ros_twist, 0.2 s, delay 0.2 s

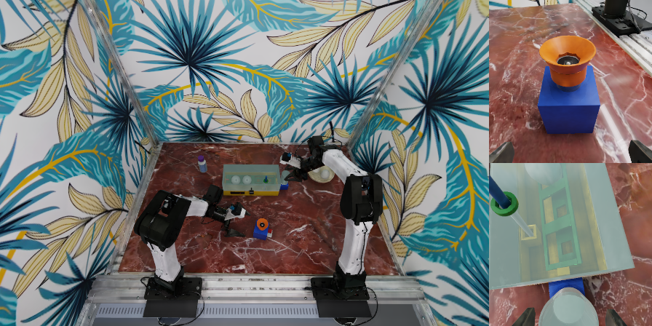R 449 -154 108, 12 64 -75, 99 -17 1, 55. L 224 43 58, -23 -91 -35, -97 25 -1, 90. Camera -106 55 889, 62 -1 -78, 0 -100 1

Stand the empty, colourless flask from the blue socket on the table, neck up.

right_twist: {linear: {x: 0.000, y: 0.000, z: 0.000}, angular: {x: 0.00, y: 0.00, z: 0.00}}
right_gripper: {position: 0.056}
left_twist: {linear: {x: 0.000, y: 0.000, z: 0.000}, angular: {x: 0.00, y: 0.00, z: 0.00}}
left_gripper: {position: 0.090}
